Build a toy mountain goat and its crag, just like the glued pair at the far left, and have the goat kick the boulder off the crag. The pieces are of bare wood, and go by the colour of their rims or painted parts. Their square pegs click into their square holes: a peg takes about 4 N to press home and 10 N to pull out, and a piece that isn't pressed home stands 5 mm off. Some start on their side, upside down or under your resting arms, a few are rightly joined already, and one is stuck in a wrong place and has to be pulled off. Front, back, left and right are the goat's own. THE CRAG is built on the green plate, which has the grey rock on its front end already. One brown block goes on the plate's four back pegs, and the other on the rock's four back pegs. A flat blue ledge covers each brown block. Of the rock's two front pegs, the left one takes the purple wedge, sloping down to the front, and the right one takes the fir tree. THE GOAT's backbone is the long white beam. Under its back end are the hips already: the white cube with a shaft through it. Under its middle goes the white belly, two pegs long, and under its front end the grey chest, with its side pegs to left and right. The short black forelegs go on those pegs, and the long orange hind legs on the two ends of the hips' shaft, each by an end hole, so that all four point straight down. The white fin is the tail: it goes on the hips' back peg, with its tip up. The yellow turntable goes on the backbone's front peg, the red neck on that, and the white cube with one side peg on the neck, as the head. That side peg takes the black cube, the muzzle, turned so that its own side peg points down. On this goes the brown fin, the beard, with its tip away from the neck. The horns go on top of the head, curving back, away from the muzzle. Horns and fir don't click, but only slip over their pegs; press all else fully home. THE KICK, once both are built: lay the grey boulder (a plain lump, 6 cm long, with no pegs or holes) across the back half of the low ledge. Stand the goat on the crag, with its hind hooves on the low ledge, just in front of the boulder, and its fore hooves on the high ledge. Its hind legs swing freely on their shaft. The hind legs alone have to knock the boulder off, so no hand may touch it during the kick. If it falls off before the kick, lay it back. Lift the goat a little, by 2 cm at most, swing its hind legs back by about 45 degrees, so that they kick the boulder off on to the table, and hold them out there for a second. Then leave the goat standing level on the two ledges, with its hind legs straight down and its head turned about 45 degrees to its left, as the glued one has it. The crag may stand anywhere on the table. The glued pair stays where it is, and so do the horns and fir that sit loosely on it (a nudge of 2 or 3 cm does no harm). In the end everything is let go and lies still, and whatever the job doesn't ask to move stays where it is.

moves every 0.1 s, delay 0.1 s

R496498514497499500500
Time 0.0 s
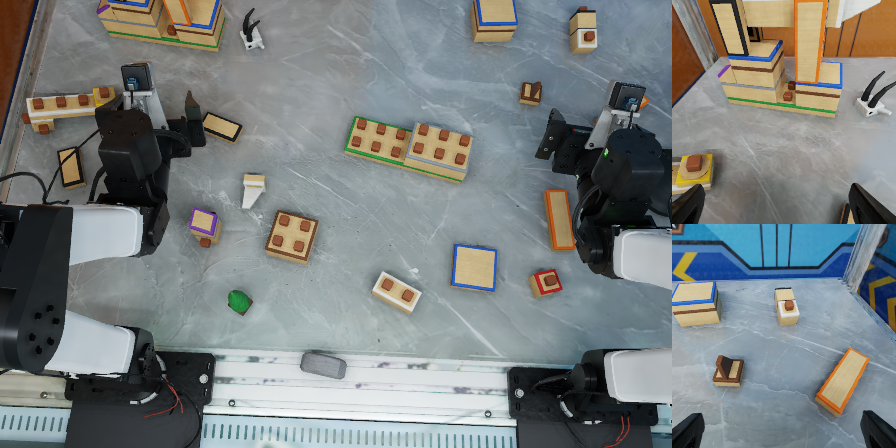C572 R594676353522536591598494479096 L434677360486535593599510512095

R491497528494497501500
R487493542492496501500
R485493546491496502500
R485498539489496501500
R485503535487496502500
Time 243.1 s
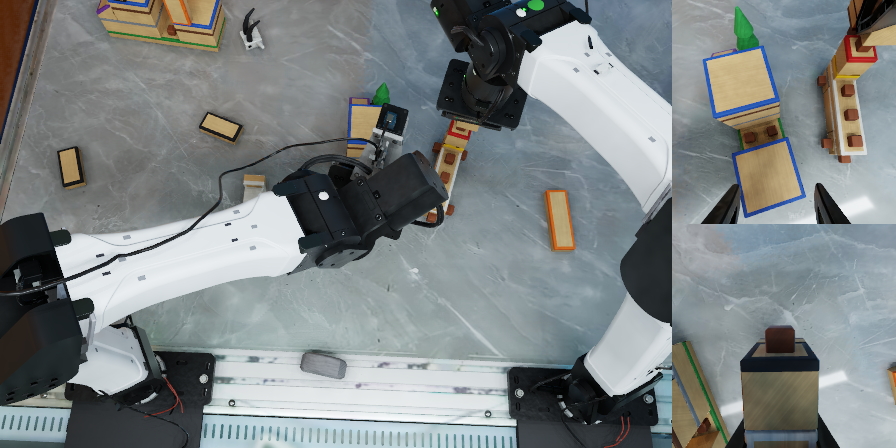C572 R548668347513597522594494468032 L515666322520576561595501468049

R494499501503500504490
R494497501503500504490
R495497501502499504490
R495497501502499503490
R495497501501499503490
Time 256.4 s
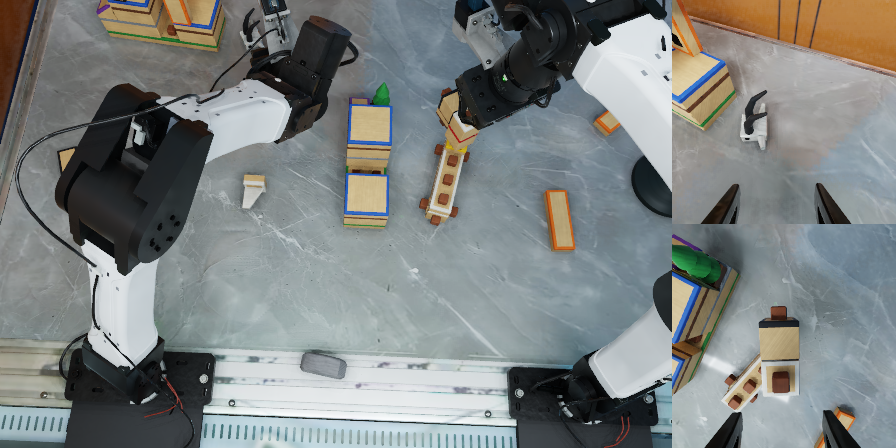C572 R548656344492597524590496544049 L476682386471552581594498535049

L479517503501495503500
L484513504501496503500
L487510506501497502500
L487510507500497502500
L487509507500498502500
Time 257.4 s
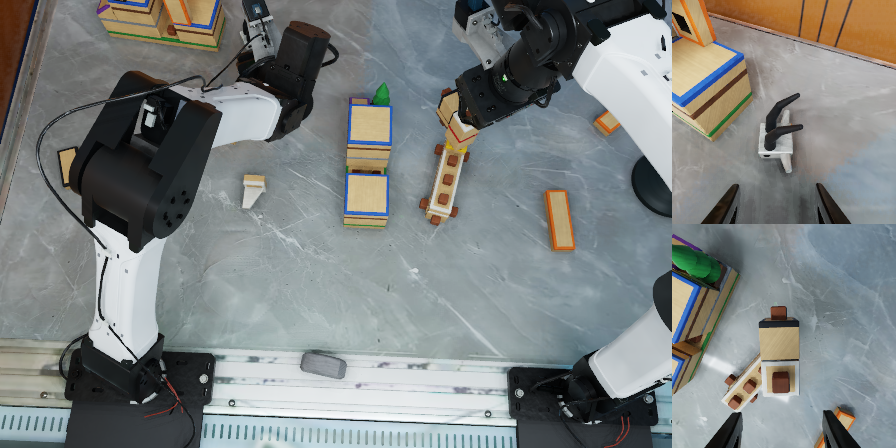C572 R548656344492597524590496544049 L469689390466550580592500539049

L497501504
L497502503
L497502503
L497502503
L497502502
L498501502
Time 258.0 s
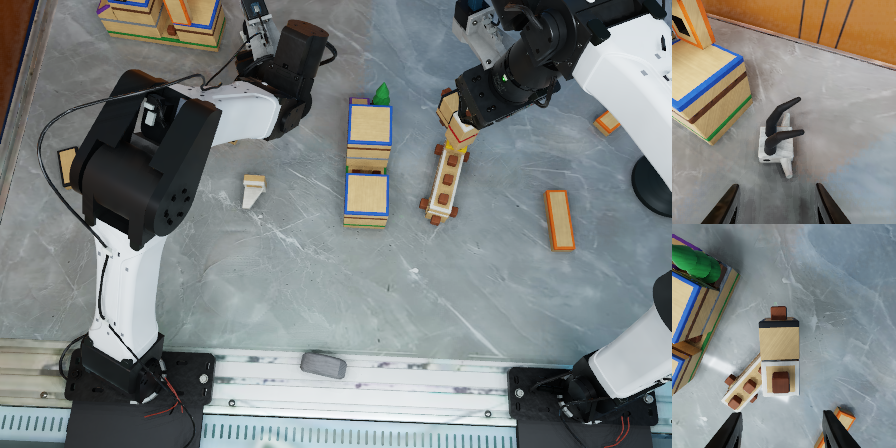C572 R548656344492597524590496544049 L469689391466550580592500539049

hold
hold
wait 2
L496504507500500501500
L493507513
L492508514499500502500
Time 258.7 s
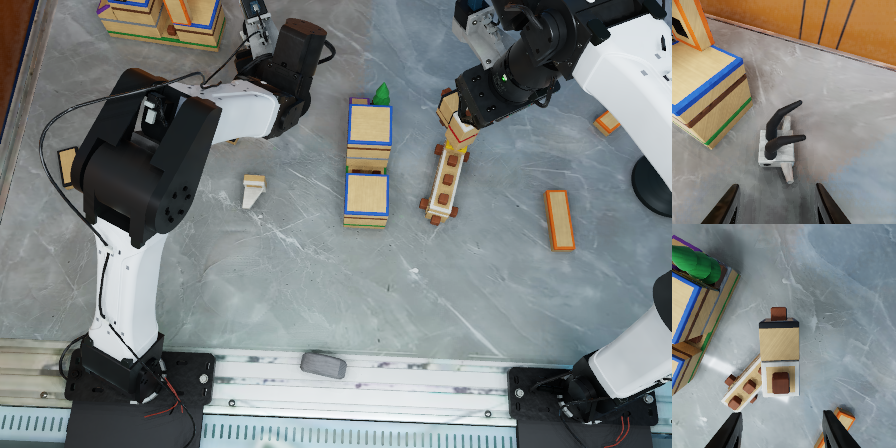C572 R548656345492597524590496544049 L468690393466550580592500539049

L492508513
L496505511
L498504510
L498504507
L498504506
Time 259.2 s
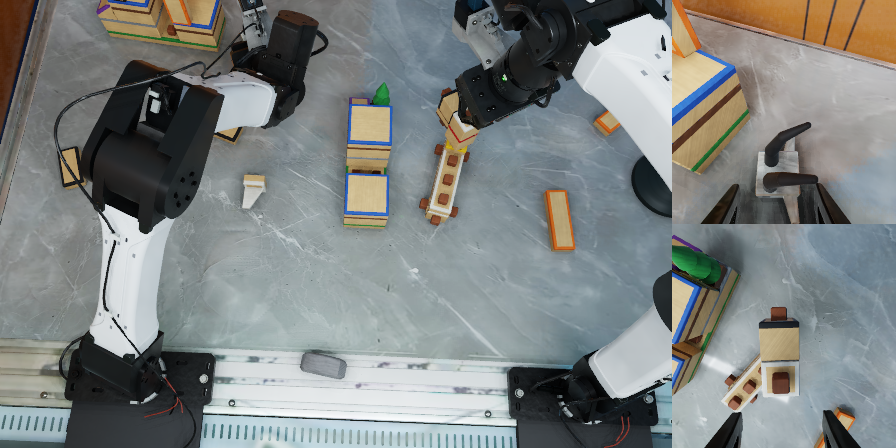C572 R548656345492597524590496544049 L466693398465550579592502539049

L497504506
L497504507
L497504507
L498502505
L499501503
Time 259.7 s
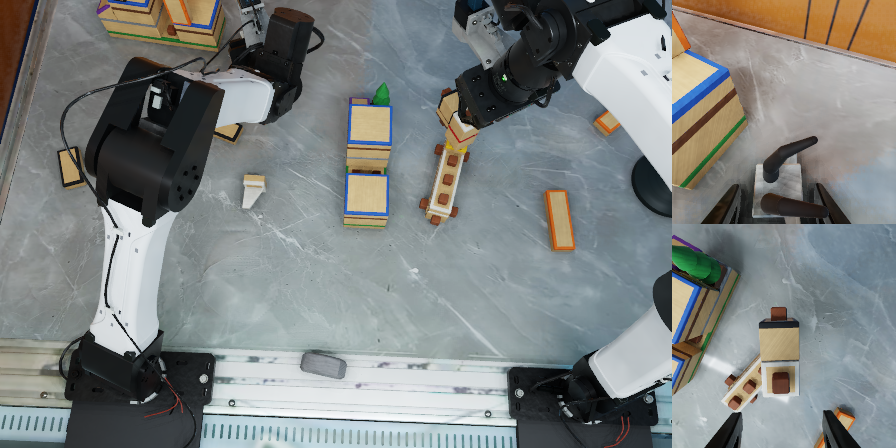C572 R548656345492597524590496544049 L465695400465550579592502539049

hold
hold
hold
L500500500501500500460
L500500500501500500460
L500501500500500500470
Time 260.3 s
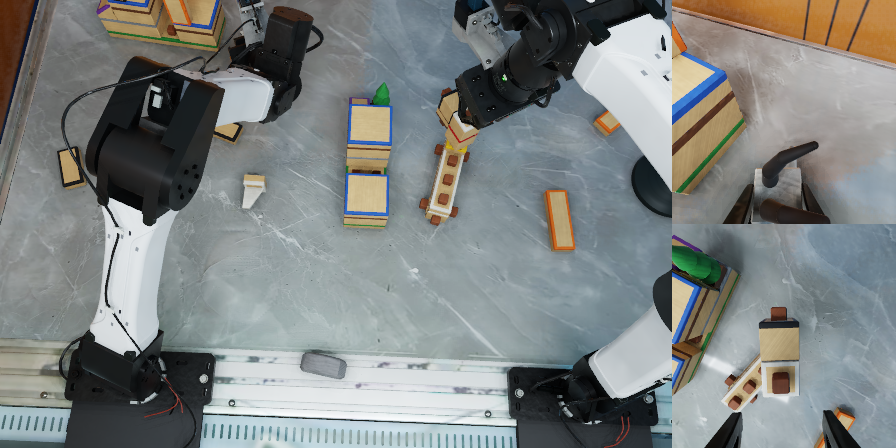C572 R548656345492597524590496544049 L465694401465549580592501539029

L500501499500499500471
L500502499499500500471
L500501499500500500471
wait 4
R508498500499500501500 L500492500
R517497501498500501500 L500483500
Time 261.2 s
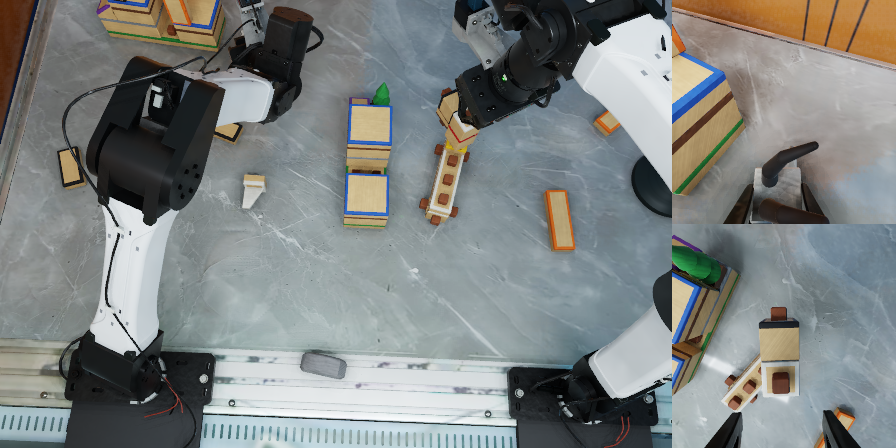C572 R548656345492597524590496544049 L465695401465549580592501539030

R527495500497499502500 L509471500500503500490
R534493499496499503500 L518459500499506500490
R525493496496499503500 L517459500500506499490
R520491492497498503500 L527454501501510498490
R519490490497497504500 L536457499500514498490
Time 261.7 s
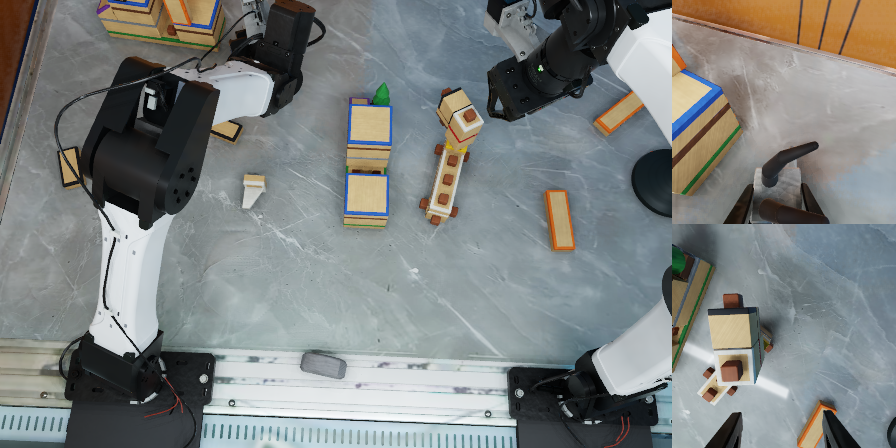C572 R558656346491597521590499543049 L467689401468551580593502536030

R523489490497497504500 L543459498498517499490
R525488490497498504500 L547458495498519499490
R521486489498498505500 L546456494499520498490
R518485488499498505500 L544456492499519498490
R516485488499498505500 L543455490500519498490
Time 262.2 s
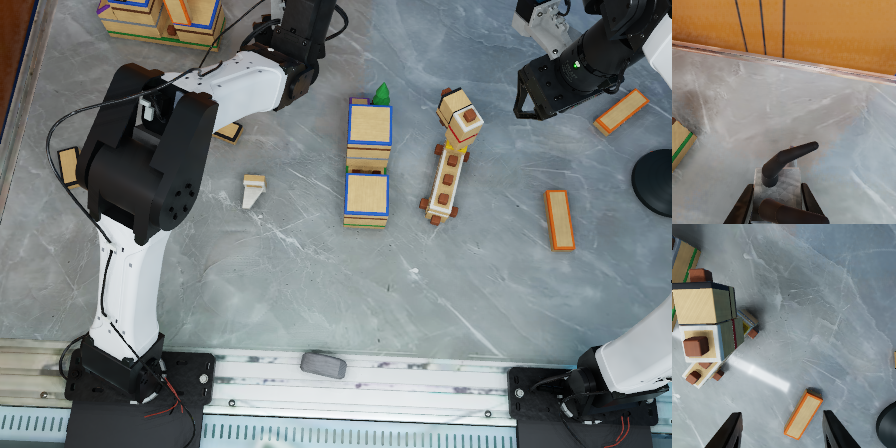C572 R567655345488598517590504544049 L483680399486554583599502515030

R514485488500498505500 L544454488500519498490
R512486488500498505500 L544455486500520499490
R510487488500498504500 L543453485500520498490
R508488488500499504500 L542452483501520498490
R506488489500499504500 L541453481501520498490
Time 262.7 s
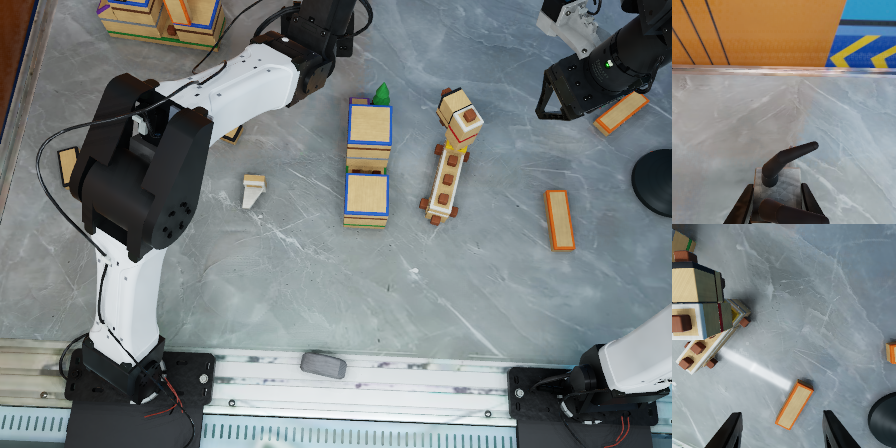C572 R573654344485598516589506544049 L498671395505556582600501493030

R503489490500499503500 L541453478501520498490
R501490491 L541453476502521498490
R500490491 L539455475502520498490
R500490492 L539458473502521498490
R499490492 L540460471502521498490
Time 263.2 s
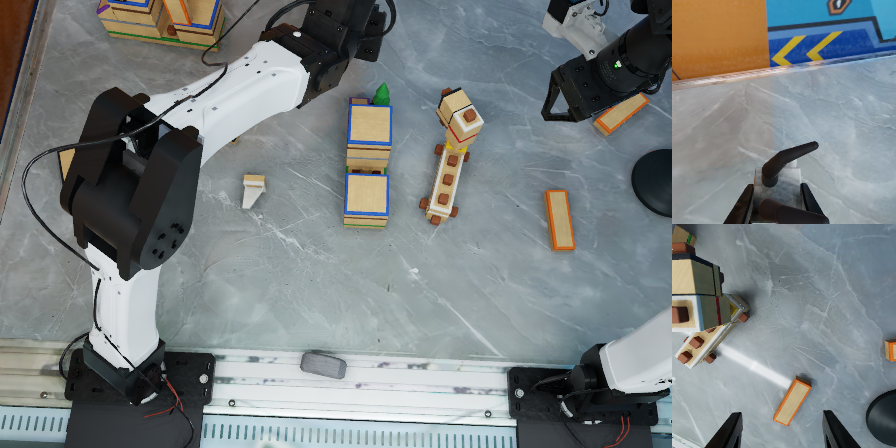C572 R574654344484598516589507545049 L512662387524557578596500471030

R499490492 L537463472503520498490
R500491493 L537464470503521498490
R500494495 L537464468504521497490
R500498498 L533466470504519497490
L534466467504520497490
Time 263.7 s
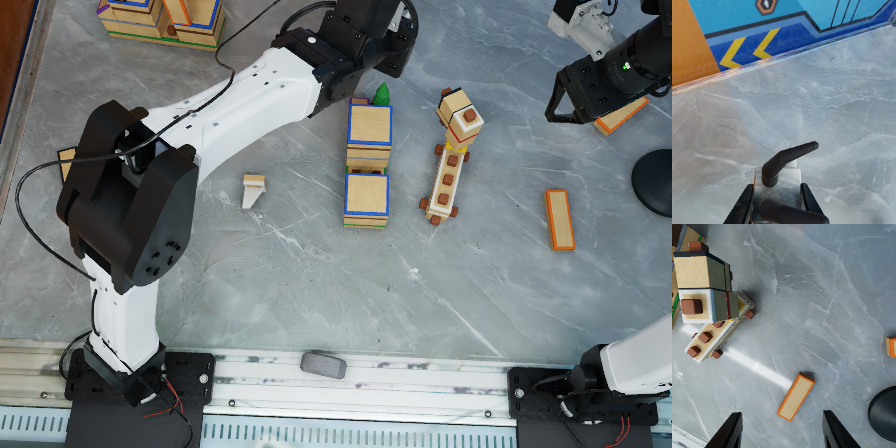C572 R574651341482597517589509545049 L524658377541557571587500450030

L534468464504521497490
L530470466504520497490
R500502501 L529470463504521497490
R500502501 L529471460504521497490
L525474461503520497490
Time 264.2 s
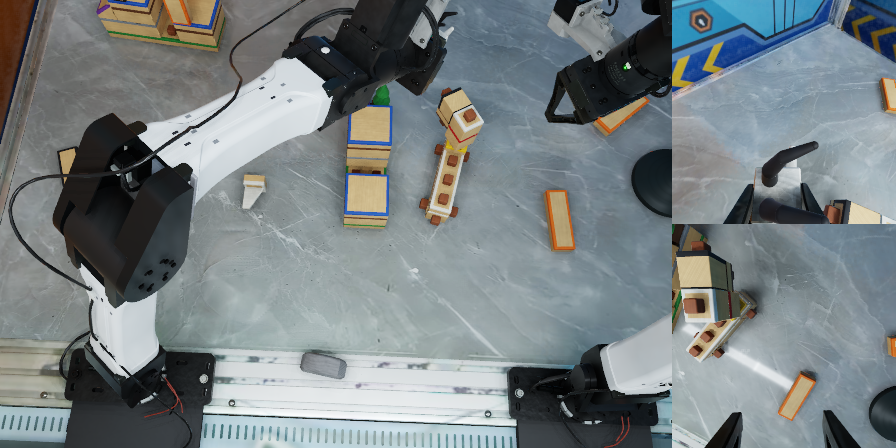C572 R574650341482597516589509545049 L535652366557555561573500432030

L526475457503521497490
L526477455503522497490
L522478459503520497490
L519487463503517497490
L514495468503514497490
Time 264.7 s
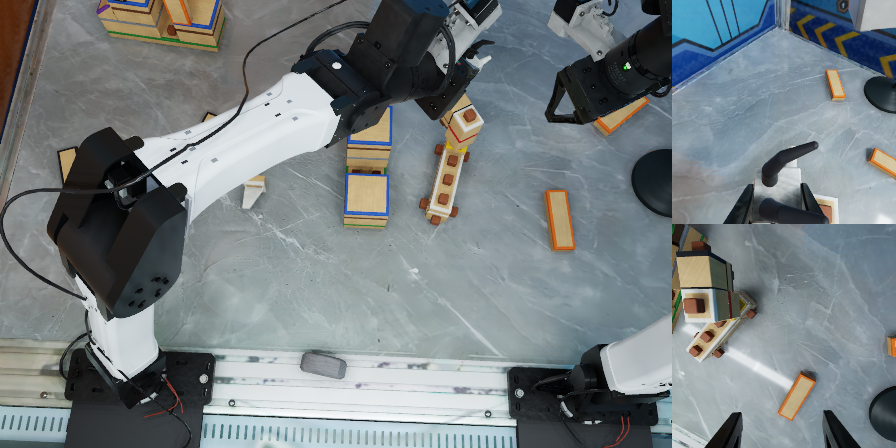C572 R574650341482597516589509545049 L545650354570553548556500417030

L511499473504512497490
L510495479504511496490
L509489485505508494490
L507486490505506494490
L505489492504504495490
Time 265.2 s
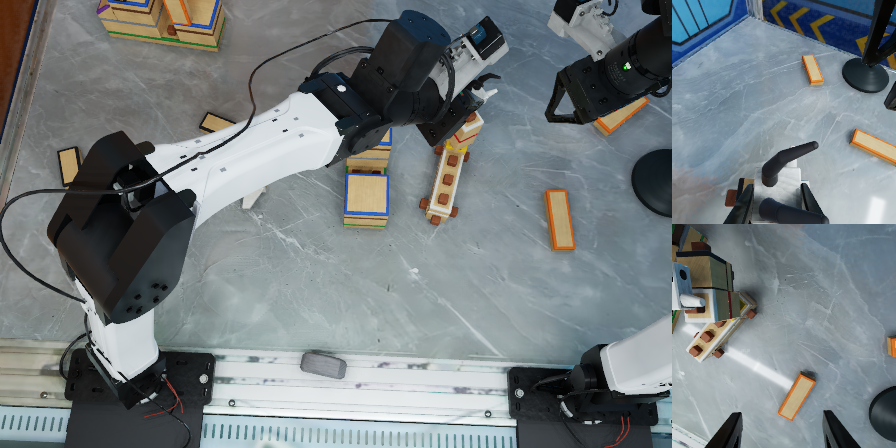C572 R574650341482597517589509545049 L546657348573554542549500413030

L505489492504504495490
L505491493503504495490
L505493492503504496490
L505493493503503496490
L504492493503503497490
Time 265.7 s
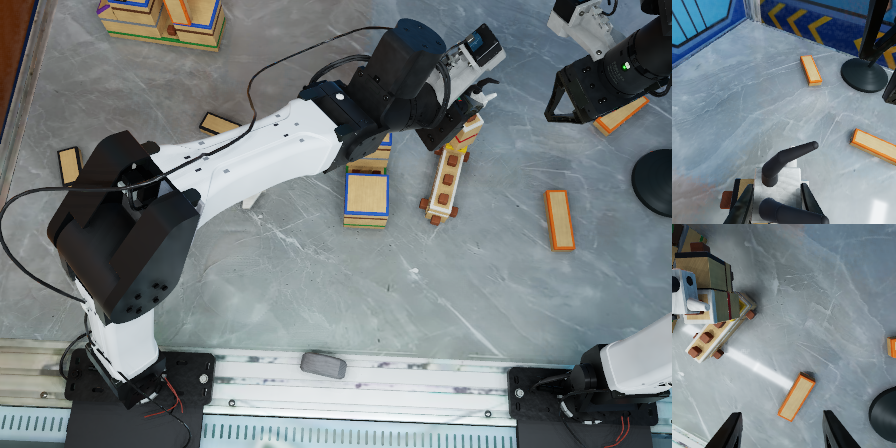C572 R574651342482597517589509545049 L546658348574552542549500413030

L504492493502503497490
L504490493502503497490
L504490493502503497490
L504491493502503498490
L504491493501503498490
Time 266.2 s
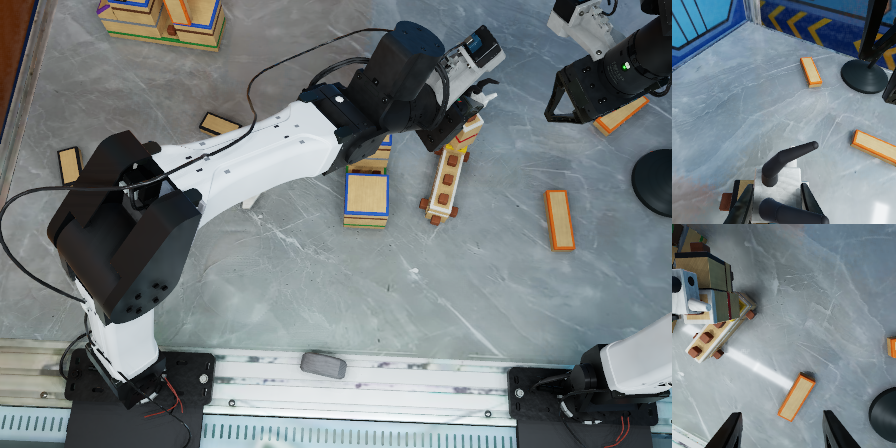C572 R574651342482597517589509545049 L547658348575551542548501413030

L503491494501503498490
L502491495501502498490
L500492497
L500492499
L500492500
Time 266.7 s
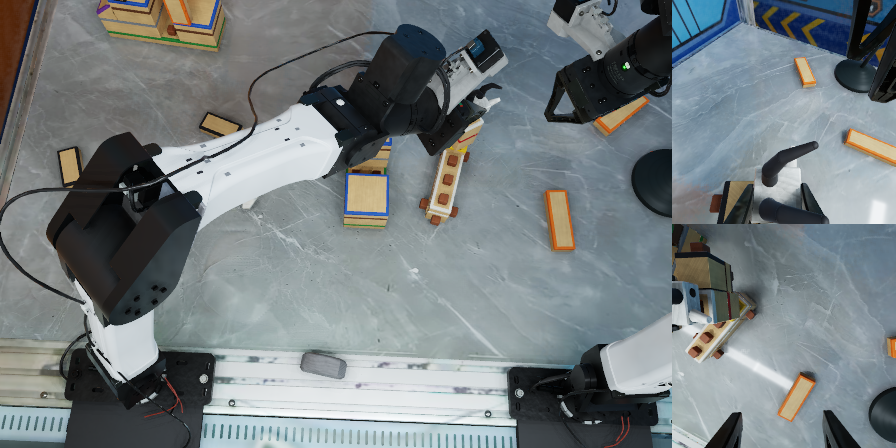C572 R574651342482597517589509545049 L547657346576551540546500411030

L500495500
L500497501
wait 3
L500503500
L499506499500499499490
L499509498500498499490
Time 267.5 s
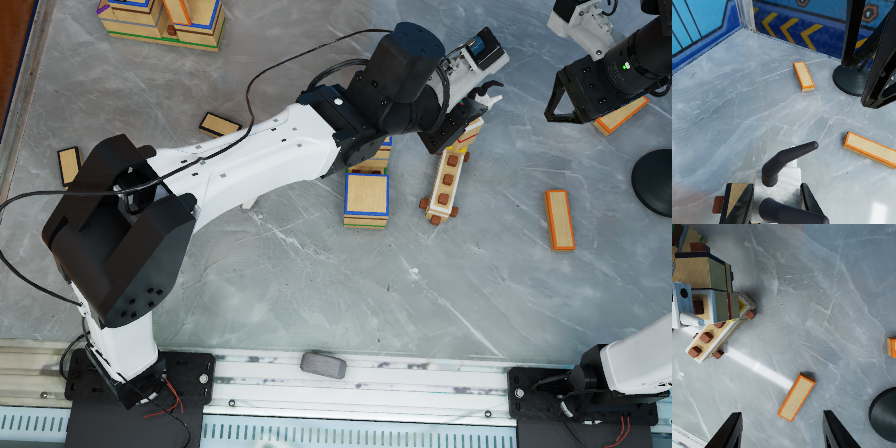C572 R574651342482597517589509545049 L547656346577549541546501411030

L498510497
L499509499
L499507501
L499506503
L498506502
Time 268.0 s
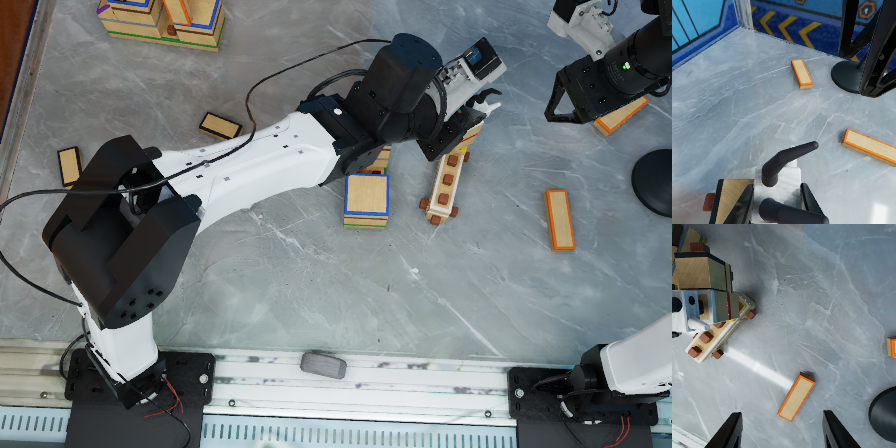C572 R574651342482597517589509545049 L547658345578548540546501411030

L498506502499497500490
L498507502498497500490
L498506502498497501490
L498506502
L498506501
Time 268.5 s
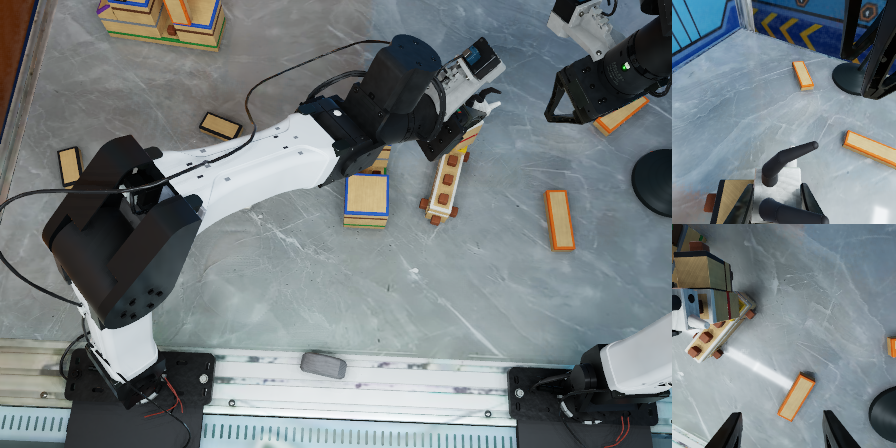C572 R574651342482597516589509545049 L547658345577548541547500412030

L499506501
L499506500
L499505500
L499505499
L500504499
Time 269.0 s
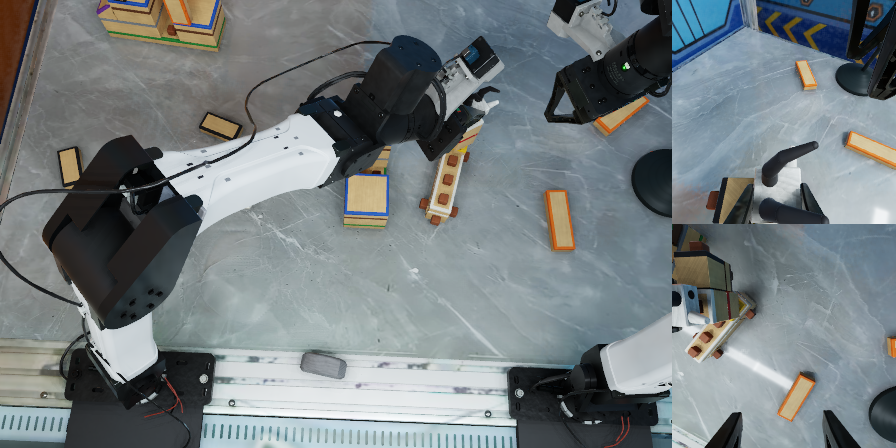C572 R574651342482597516589509545049 L547659345577548542548500412030

L500504500
L500503500
L500503500
L500503500
L500503500
L500503500
L500503500
L500502500
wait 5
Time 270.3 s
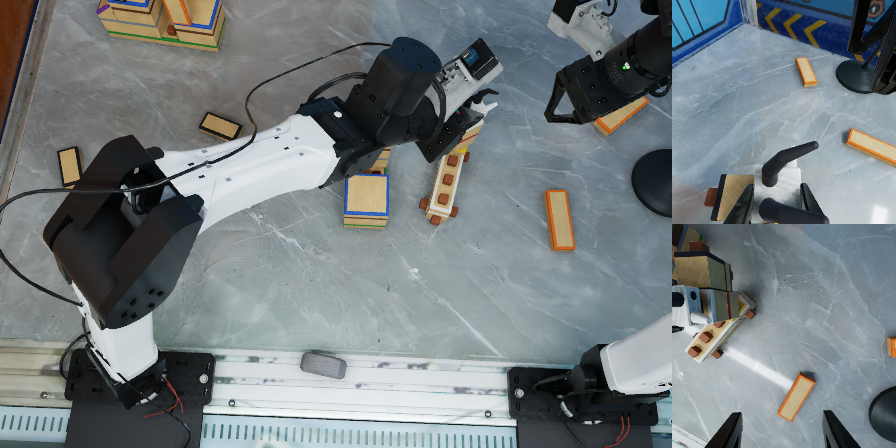C572 R574651342482597516589509545049 L547660345576549542548500412030

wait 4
L500498501500501500490
L500499501
L500499500
L501500500
L501501500
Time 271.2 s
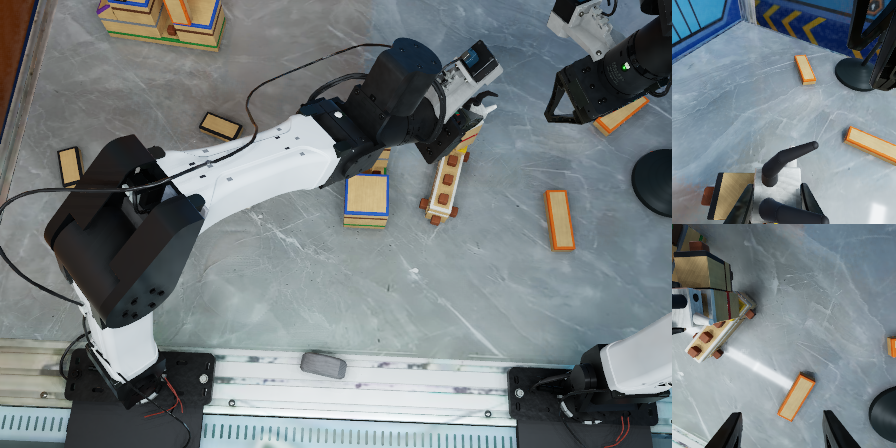C572 R574651342482597516589509545049 L547660345576550541548499412030

L501502500
L501503500
L500503501
L500503501
L500503501
L500503500
L500503500
L500503500
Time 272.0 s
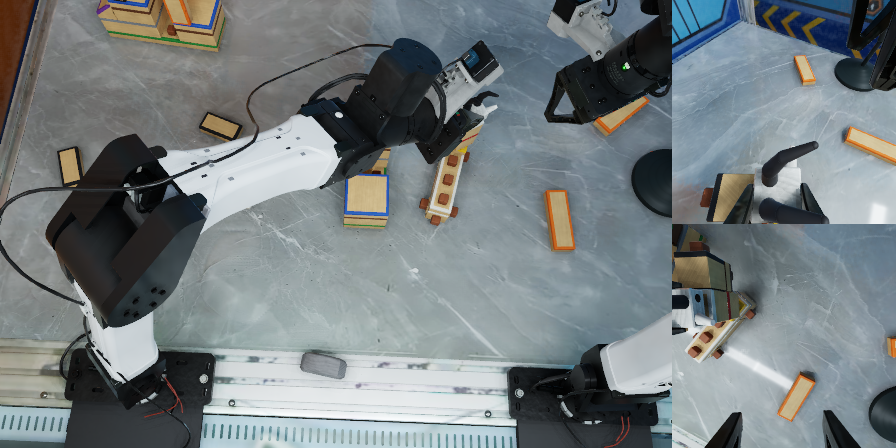C572 R574651342482597516589509545049 L547661345577550541547500412030

L500503499
L499502499
L499502499
L499502499
L499502499
